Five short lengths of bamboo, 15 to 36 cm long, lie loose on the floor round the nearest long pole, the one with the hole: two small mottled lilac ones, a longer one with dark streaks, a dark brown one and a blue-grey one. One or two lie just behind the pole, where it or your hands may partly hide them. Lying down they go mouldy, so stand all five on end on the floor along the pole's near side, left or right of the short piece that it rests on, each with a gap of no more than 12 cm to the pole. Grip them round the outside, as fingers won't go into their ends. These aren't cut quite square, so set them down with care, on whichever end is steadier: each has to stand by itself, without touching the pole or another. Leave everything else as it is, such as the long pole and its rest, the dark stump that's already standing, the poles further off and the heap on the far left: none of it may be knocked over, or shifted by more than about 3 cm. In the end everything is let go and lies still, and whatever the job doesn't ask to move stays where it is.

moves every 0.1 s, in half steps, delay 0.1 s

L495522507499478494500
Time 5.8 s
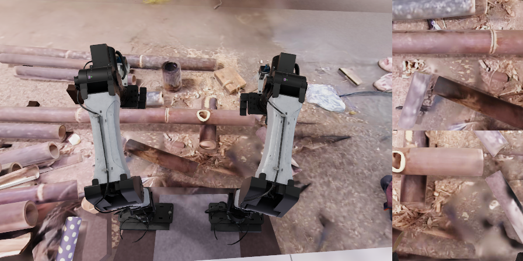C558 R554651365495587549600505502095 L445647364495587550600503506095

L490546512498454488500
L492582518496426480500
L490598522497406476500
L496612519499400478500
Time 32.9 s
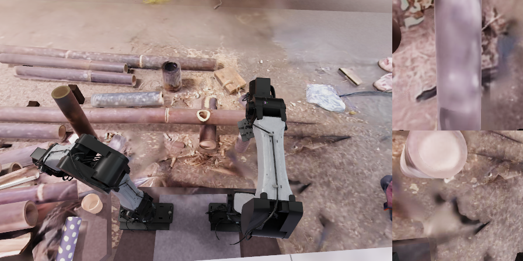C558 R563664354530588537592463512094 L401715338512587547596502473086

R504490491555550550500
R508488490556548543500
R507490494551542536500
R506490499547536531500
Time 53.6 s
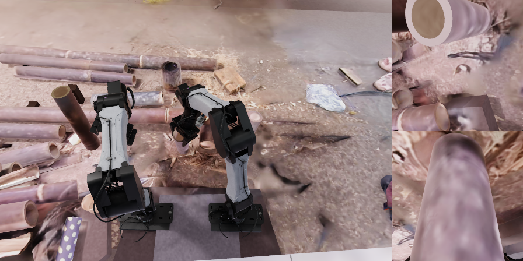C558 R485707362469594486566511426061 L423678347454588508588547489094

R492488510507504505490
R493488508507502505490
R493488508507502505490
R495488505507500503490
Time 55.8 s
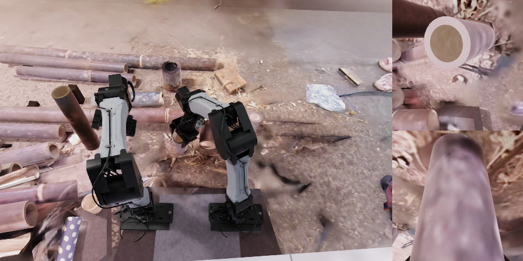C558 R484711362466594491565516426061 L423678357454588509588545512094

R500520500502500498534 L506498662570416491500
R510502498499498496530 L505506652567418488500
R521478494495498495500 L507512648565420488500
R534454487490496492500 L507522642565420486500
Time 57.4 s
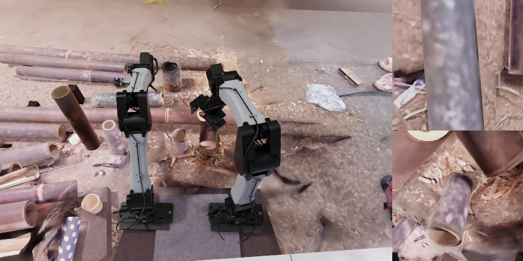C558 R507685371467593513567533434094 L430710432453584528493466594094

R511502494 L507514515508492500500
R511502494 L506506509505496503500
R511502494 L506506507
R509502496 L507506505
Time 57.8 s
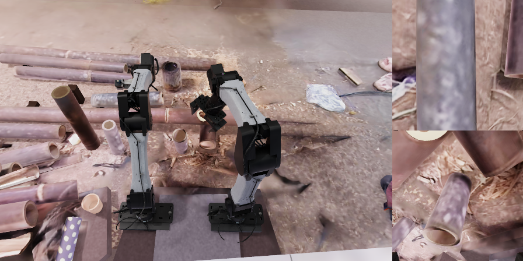C558 R508685371467594513568533434094 L430712434453583529489462592094

R507502496 L507506503
R504502499 L507508503
L502510502
L500510498
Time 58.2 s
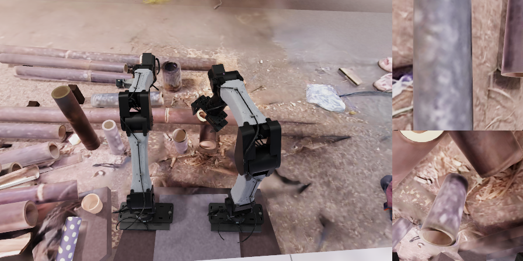C558 R509685370468594512569532434094 L431711435451582530489461591094

L497508496
L497502496
L499502496
L499502496
L499502496
L499504496
hold
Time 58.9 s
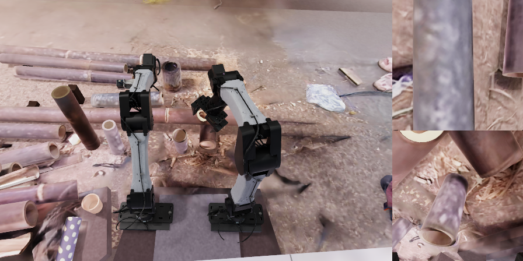C558 R509685370468594512569532434094 L431712435451582529489461591094

hold
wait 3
L498504500498500498500
L496512499494500499500
L493522495489500498500
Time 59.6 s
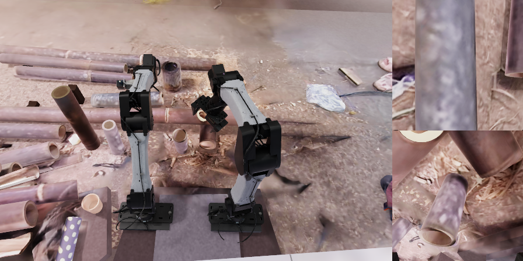C558 R509685370468594512569532434094 L431713435451582529489462592094

L491532496487500499500
L489540494483500497500
L482544494481500498500
L479544498483500497500
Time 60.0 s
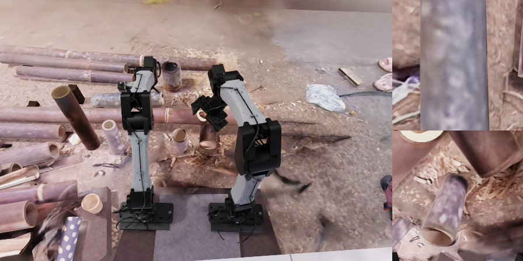C558 R509685370468594512569532434094 L430718434451584524489467594094

L478546501485502497500
L481542506489502498500
L486538509491502498500
L490532510495502497500
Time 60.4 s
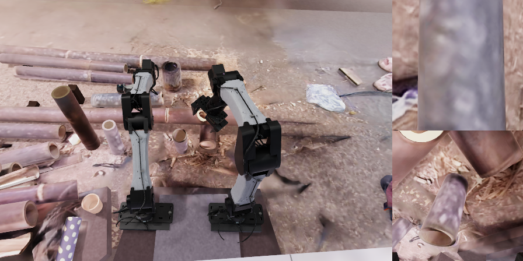C558 R509685370468594512569532434094 L427725435451585519488472595094

L490526512
L491520508
L492516510
L493514508
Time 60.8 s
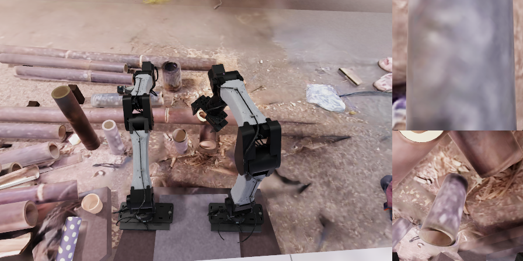C558 R509685370468594512569532434094 L426730437451585518488473595094

L495512507
L497508505
L498506502
L498504502
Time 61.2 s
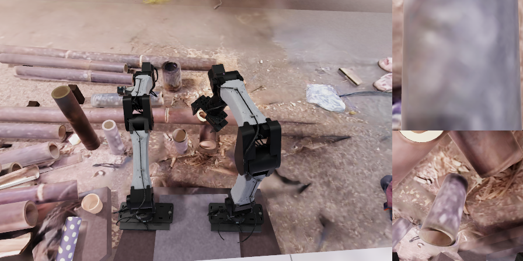C558 R509685370468594512569532434094 L426731437451585518488473596094

L496504503
L498504502497502496460
L498504502497502496460
L498504500498502498460
L499504496498502498460
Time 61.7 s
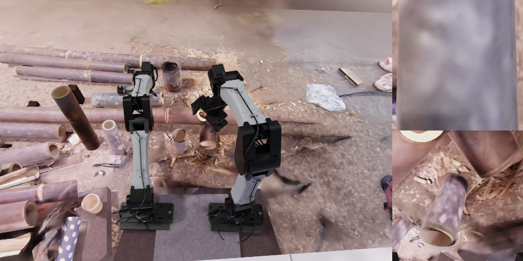C558 R509685370468594512569532434094 L425731438451585518488473596075

L500504498500502498460
L500504498500500498460
L499504496
L499504496
L499504496
L499504496
L499504496
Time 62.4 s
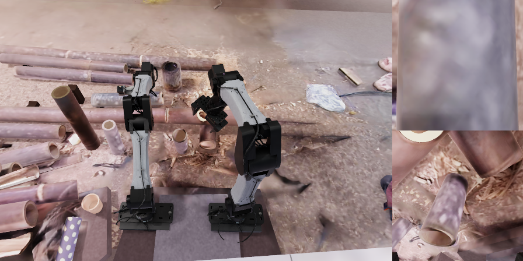C558 R509685370468594512569532434094 L425731438451585518489473596075

L499504496
L499504496
L497504496
L498504498
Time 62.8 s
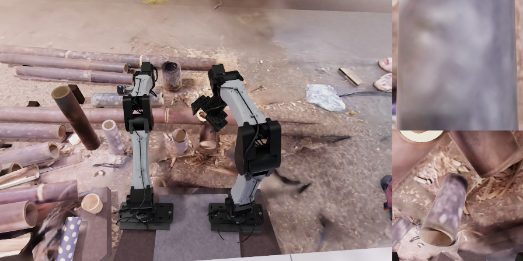C558 R509685370468594512569532434094 L425731438451585518489473596075

L498504498
L498502498
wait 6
L502476498502500498490
L504450497504502497490
L523406493508508488490
L545362491512514481490
L573318489519520474490
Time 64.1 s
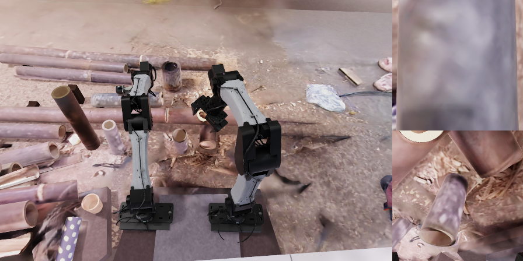C558 R509685370468594512569532434094 L426730436456588518490475596075

L595280494528524470490
L605258494537526470490
L609252491541528471490
L617260473540526469490
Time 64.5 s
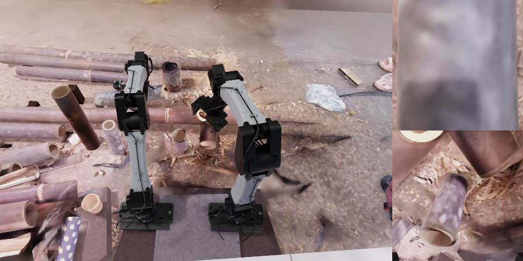C558 R509685370468594512569532434094 L436711430476594523493475597075

L620276458538524467490
L618292438535520462490
L611298427534514458490
L606304412532506450490
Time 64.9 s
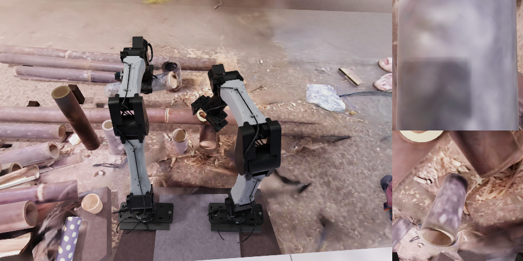C558 R509685370468594512569531434094 L450688423496594533497467594075

L604306400532502446490
L603314386528498437490
L599322377524496431490
L588348373519494426490
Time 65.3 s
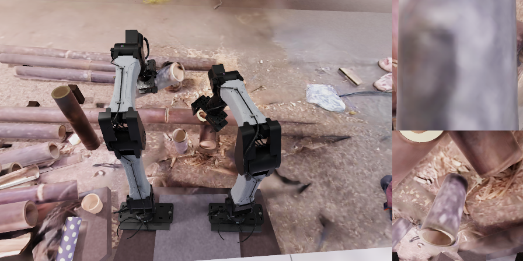C558 R509685370468594512569531434094 L465664405524589538486465592075

L573370372515492423490
L549414392509488425490
L533446413505486425490
L508488441503482428490
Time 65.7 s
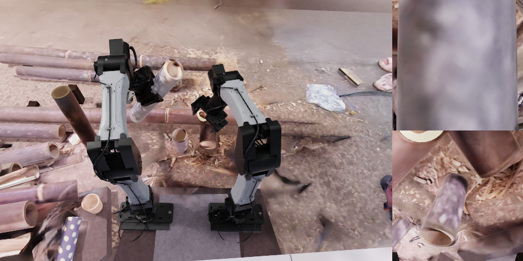C558 R509685370468594512569531434094 L471653386548578539468474591075

L488512462504478432490
L477528476506476443490
L474530485511478453490
L489518488513486465490
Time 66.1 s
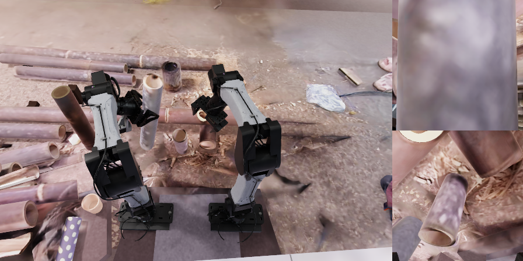C558 R509685370468594512569531434094 L464666375566564540445505583075

L502508489513490473490
L514478499519498484490
L520458508523502491490
L521442514523504495490
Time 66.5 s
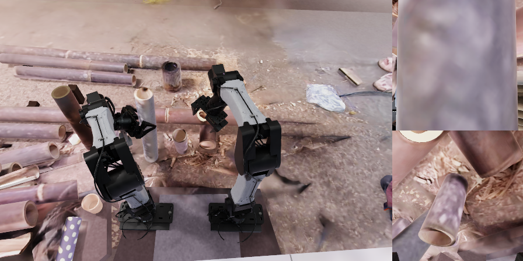C558 R509685370468594512569531434094 L461677372569558543439516577075

L519440512523504495490
L520444510520504496490
L520446508519504494490
L518452508516504497490
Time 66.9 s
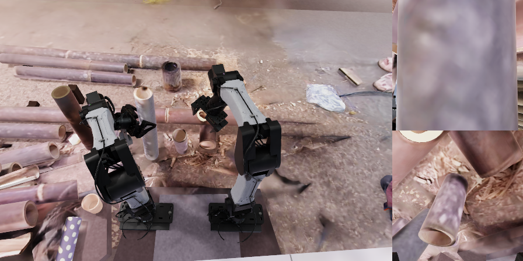C558 R509685370468594512569531434094 L461674372569556545438513578075

L512464508512504498490
L508478509508504498490
L503490505
hold
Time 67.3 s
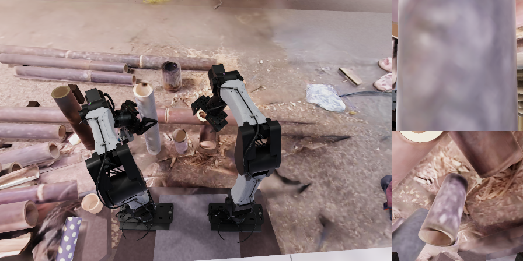C558 R509685370468594512569531434094 L463669373571552548440510579075

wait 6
L498518500
L498532502
L498544502
L500554500496500499490
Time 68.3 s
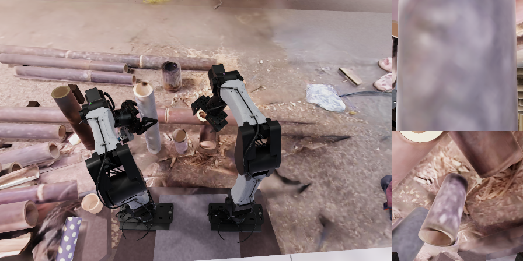C558 R509685370468594512569531434094 L463669373571551548440508580075

L500554500494500499490
L500552500
L498546500
L498544500
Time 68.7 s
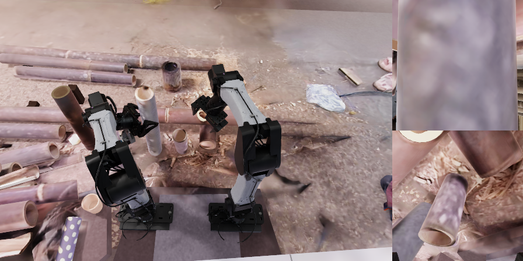C558 R509685370468594512569531434094 L463674374571551548440509580075

L498540498
L500536498
L499530496493498497490
L499526496493498497490
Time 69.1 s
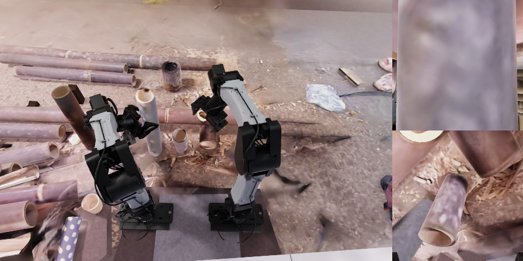C558 R509685370468594512569531434094 L463677374571551548440508580075

L501524496493498497490
L501524494493498497490
L501524494493498497490
L501520494493498497490
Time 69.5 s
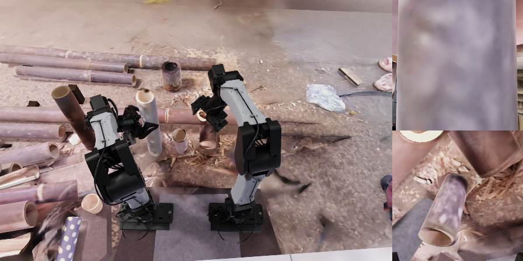C558 R509685370468594512569531434094 L463678374571551548440508580075

L500512498
L498506498
L498506498
L500506498
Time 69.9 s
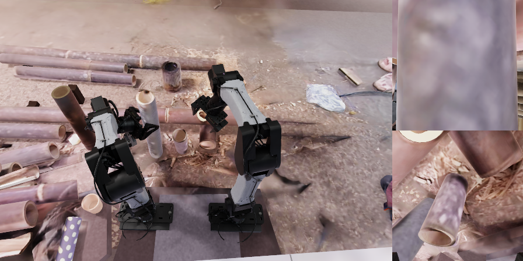C558 R509685370468594512569531434094 L463680374572551548440510579075

L500506498
L500506498
L500506498
L500506498
L500506498
L500506498
L500506498
L500506498498500502520
L500506498498500502520
L500504498498500502518
L496500501
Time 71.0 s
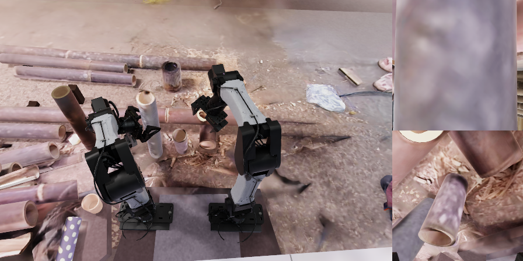C558 R509685370468594512569531434094 L463680374572550548440511579094

L496498501
L496498501
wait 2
L489492488496502503500
L482486475496504501500
L480480461496506499500
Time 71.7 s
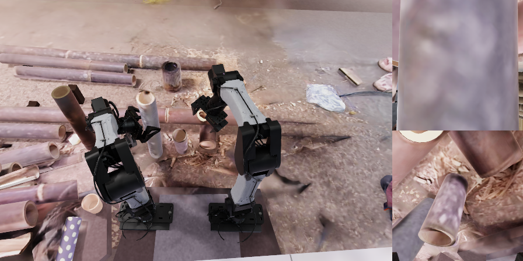C558 R509685370468594512569531434094 L463680373572551547441510580094

L479478451493508497500
L484474444493510497500
L484470444496512499500
L463474449501512512500
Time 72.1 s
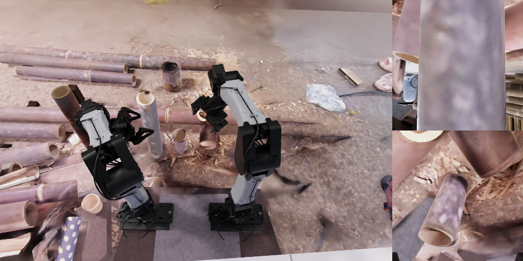C558 R509685370468594512569531434094 L458676368572552545442511581094

L440482456503512524500
L438492456509518543500
L449504453512526555500
L465510450514534565500
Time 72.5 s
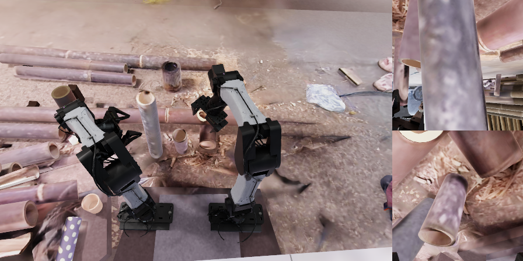C558 R509685370468594512569531434094 L448674363566560545445499583094

L467506450515538572500
L461500449518538578500
L455498450519538582500
L449498453519538582500
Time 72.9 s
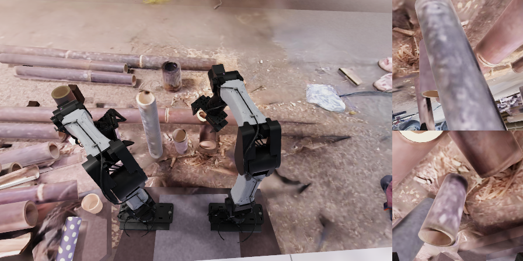C558 R509685370468594512569531434094 L443676356550576541464476590094

L446500456517538582500
L448502456514536577500
L450502457511534573500
L455500462509528563500
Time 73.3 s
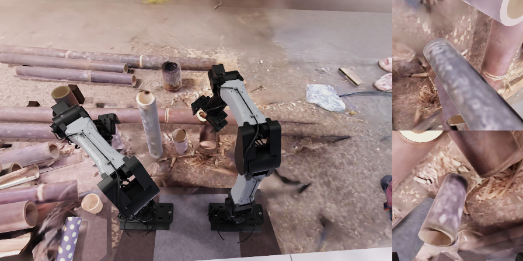C558 R509685370468594512569531434094 L437675349526587542493458591094

L462498467508524558500
L470498476507516543500
L476498483505510534500
L482500492503506524500
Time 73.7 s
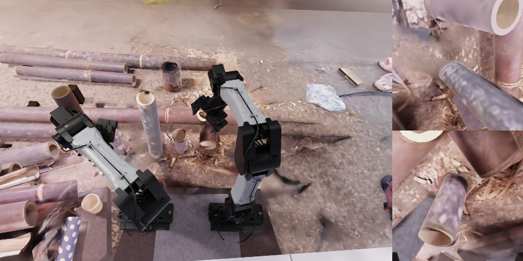C558 R509685370468594512569531434094 L433675343510589544513455588094

L485502497503504516500
L487504499502502512500
L488502501502500510500
L488502501502500508500
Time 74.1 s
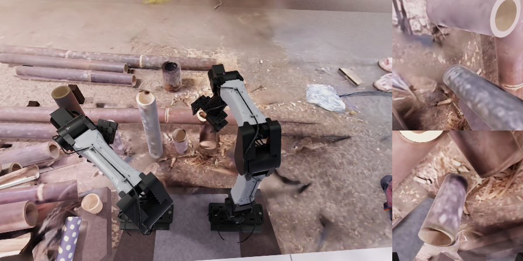C558 R509685370468594512569531434094 L432675342507590544517456588094

L488500501504500507500
L492500500504500507500
L494500499
hold
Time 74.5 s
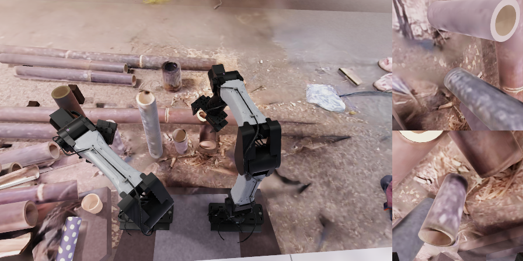C558 R509685370468594512569531434094 L431676342504589545518455588094

hold
hold
hold
hold
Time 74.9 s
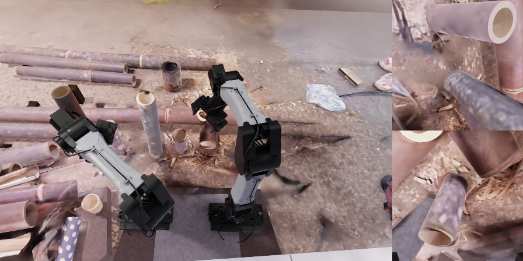C558 R509685370468594512569531434094 L430675342503589545519455587094

hold
hold
hold
hold
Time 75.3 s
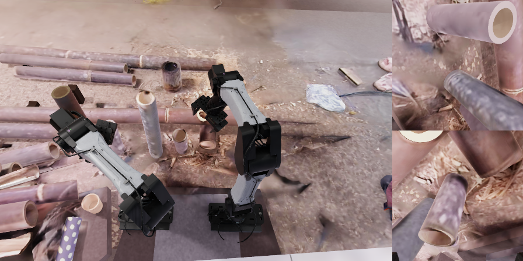C558 R509685370468594512569531434094 L430675342503589545519455587094

hold
hold
hold
hold
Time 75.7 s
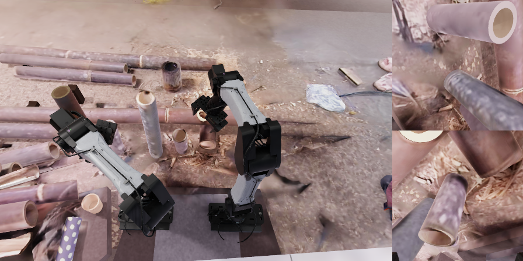C558 R509685370468594512569531434094 L430676342503589545519455587094

hold
hold
